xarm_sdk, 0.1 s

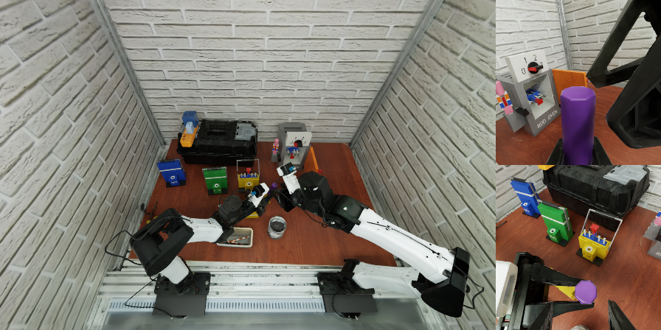R 258 -45 272, 64 55 -54, 60 -79 -9, 46. L 281 -26 215, 57 -82 2, -81 -57 -12, 20. Camera -117 68 885, 62 0 -78, 0 -100 1
right.set_servo_cartesian([258.0, -45.1, 271.9, -170.6, -56.8, 29.2])
right.set_gripper_position(433)
left.set_servo_cartesian([281.0, -26.4, 214.8, -79.3, -82.9, -155.9])
left.set_gripper_position(185)

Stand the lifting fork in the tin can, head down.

right.set_servo_cartesian([260.2, -47.0, 269.7, -170.6, -56.8, 28.7])
right.set_gripper_position(434)
left.set_servo_cartesian([281.0, -26.4, 214.9, -79.2, -82.9, -155.9])
left.set_gripper_position(0)
